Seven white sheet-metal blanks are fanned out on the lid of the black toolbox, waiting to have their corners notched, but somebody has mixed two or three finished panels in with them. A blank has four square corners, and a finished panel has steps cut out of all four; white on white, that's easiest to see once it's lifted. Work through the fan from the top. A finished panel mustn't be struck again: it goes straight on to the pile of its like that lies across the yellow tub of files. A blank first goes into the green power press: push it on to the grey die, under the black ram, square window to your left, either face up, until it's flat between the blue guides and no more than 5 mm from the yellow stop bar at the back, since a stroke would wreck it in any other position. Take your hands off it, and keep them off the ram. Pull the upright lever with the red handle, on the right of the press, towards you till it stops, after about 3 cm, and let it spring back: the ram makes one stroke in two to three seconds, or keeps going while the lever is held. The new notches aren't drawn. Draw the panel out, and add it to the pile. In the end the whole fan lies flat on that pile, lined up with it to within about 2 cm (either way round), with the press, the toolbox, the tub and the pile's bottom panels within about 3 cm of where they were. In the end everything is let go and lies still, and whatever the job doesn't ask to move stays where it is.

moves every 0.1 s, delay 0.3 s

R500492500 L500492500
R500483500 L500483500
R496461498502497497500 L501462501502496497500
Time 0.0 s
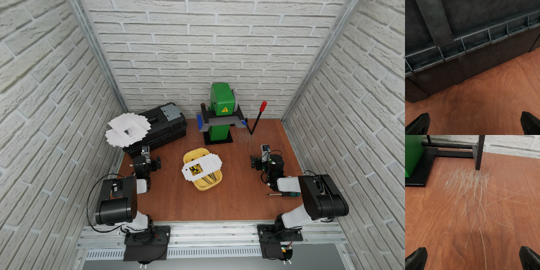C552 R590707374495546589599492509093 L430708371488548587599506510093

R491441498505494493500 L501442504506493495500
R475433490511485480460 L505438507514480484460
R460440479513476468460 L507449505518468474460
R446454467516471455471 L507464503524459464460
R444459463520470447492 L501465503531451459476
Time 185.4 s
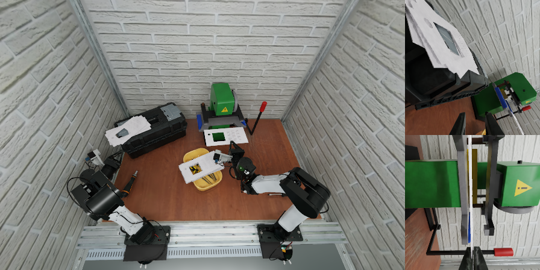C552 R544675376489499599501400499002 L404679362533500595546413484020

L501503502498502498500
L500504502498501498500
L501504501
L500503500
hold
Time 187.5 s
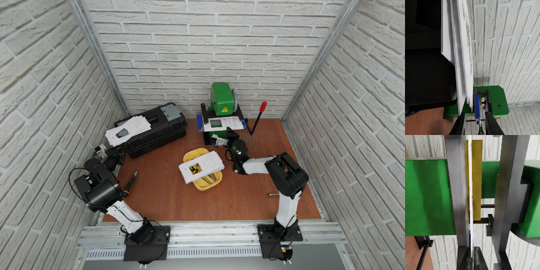C552 R542676402490498599501400498002 L406679374538500592505400498020

R497506508 L495500507499497497500
R498505508499499499499 L496500504499497498500
R498504507 L497499503500497498500
R497503507499499499515 L497499503500498498500
R498503507499499499515 L498499502
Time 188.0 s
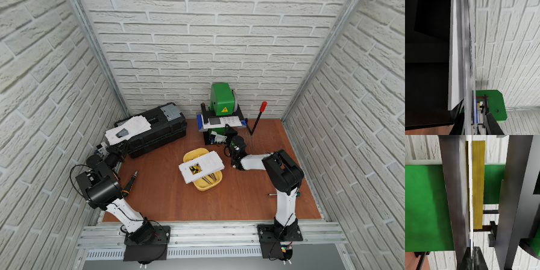C552 R541676407489498599501400498002 L405680378537501593502400500020

R498504506499499499511 L498499502
R499508502 L499499501
R499510501497500498500
R499510501497500498500
R500507499497500499538
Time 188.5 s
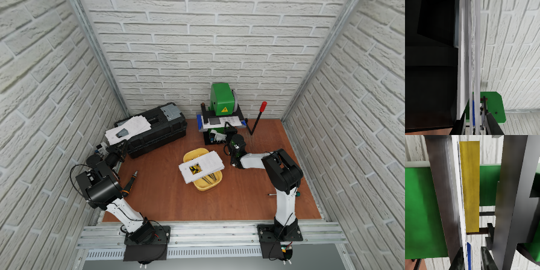C552 R541675409488496599502400496015 L405680379536500593500400501020

R500503497498500499538
R501498488498500499521
R502495480
R509493466498500504500 L500500500500500501480
R516488456498500509500 L500500500500500500480
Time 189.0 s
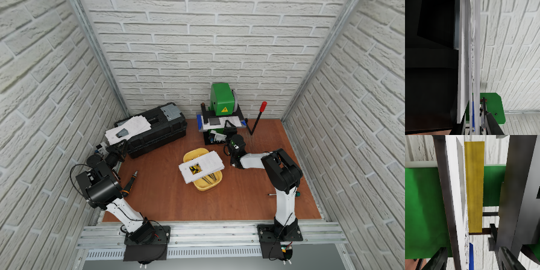C552 R540676409488497599502400497052 L404680379535500594499400500020

R529479460497499528500 L500500500500500500494
R541470469496500545500
R554467481495499561500 L500498500
R563471487492499571500 L500495500
R563478489489496576500 L500485499
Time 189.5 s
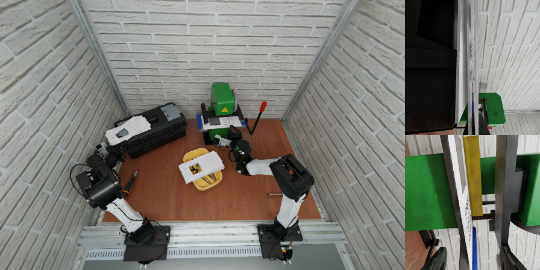C552 R546674398488500599514401502053 L404680379535500594500400500002

R556484489487493578500 L500475497
R548488498488492570488 L500469496
R542492507488492562488 L500465496
R532495523489492547493 L500471497502500502499
R526490535492492535500 L500480497
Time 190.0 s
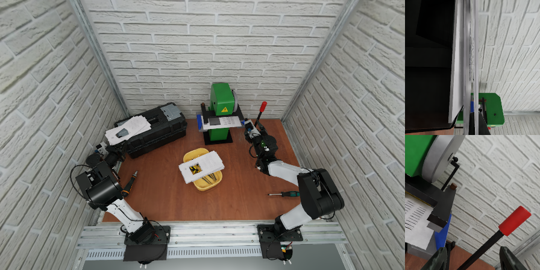C552 R574658396493494600584446502051 L405678379535501594498400502002

R516495534493493523500 L500487497
R509507527492494516500 L500487497502500502499
R501514512492495509500 L500486498503500503499
R497512504494497505500 L500485498503500503499
R497509500495498503500 L500485498503500504499
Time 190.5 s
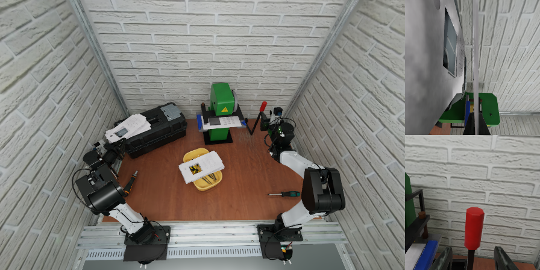C552 R590649407491494599599493508042 L405674379535502594497400503002

R498507499496499501500 L500488499503500503499
R499506499497499501500 L500493500502500502499
R499506499
R500504499
R500503499
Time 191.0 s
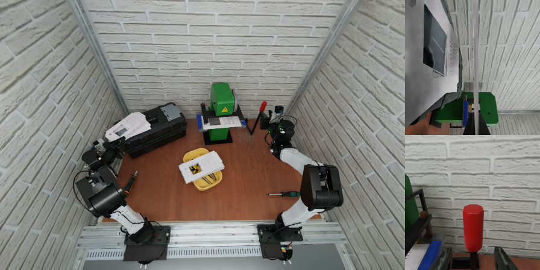C552 R590651410488498599599500512042 L405670379535501594499400501002

R500502499
hold
hold
hold
hold
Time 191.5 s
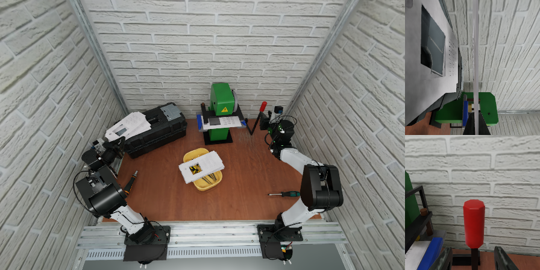C552 R590653410488500599599501512042 L405670379535501594499400501002

R499499504
R497499508
R496499519
R495499529
R496503528
R496506522
R497505512498501499460
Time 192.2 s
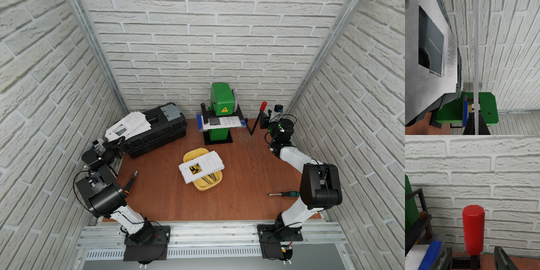C552 R590651412488498599599501512042 L405670379535500594500400500002

R498503508499501499460
R501504502500502500477
R501506499501502500477
R502511492502502500477
R503516484504502500490
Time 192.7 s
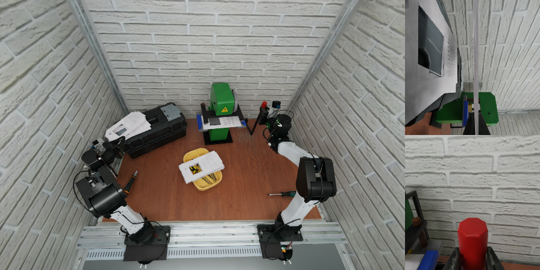C552 R589652418487499599599501513024 L405670379535500594500400500002

R503521478505501500490
R503524475505501501490
R501522478
R500521482500500500490
R500517488498500500514
R500514491497500500513
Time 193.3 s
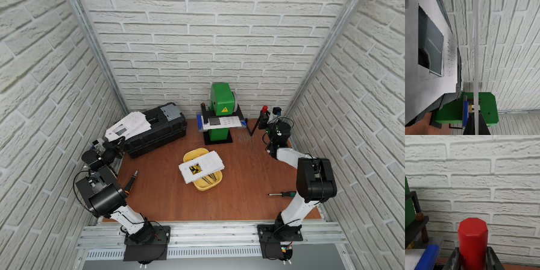C552 R590655413488490599599500512024 L405670379535500594500400500002

R500513493496500500511
R500504496
R500500496
R500499496
R499499496
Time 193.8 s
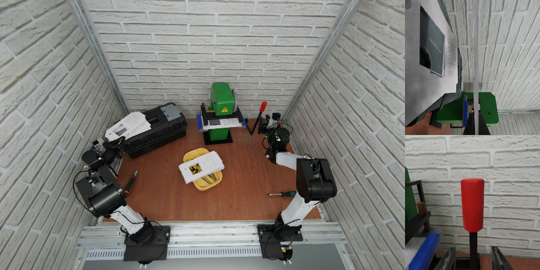C552 R590660410488491599599501512035 L405670379535500594500400500002

R500498498
R500498499
hold
hold
hold
